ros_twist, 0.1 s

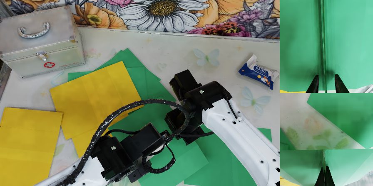R 314 -89 90, -14 19 -97, -81 -59 0, 2. L 235 14 92, 14 -20 -97, -81 -58 0, 29. Camera 149 3 772, 40 3 -92, 8 -100 0

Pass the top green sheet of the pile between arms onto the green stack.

right_twist: {linear: {x: -0.003, y: -0.001, z: 0.003}, angular: {x: 0.00, y: 0.00, z: 0.00}}
right_gripper: {position: 0.000}
left_twist: {linear: {x: -0.021, y: 0.039, z: 0.025}, angular: {x: 0.00, y: 0.00, z: 0.00}}
left_gripper: {position: 0.044}
